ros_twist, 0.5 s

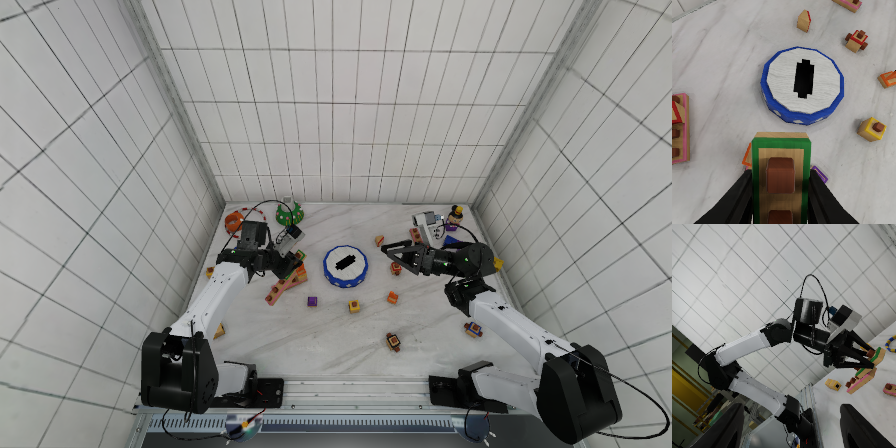R 243 -68 355, 11 98 16, 71 4 -71, 62. L 325 182 189, 46 -54 -70, -72 -69 7, 31. Camera -129 61 893, 65 0 -76, 0 -100 0

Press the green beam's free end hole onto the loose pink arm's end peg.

right_twist: {linear: {x: 0.000, y: 0.000, z: 0.000}, angular: {x: 0.00, y: 0.00, z: 0.00}}
right_gripper: {position: 0.063}
left_twist: {linear: {x: -0.007, y: 0.074, z: -0.076}, angular: {x: 0.37, y: 0.17, z: -0.19}}
left_gripper: {position: 0.000}
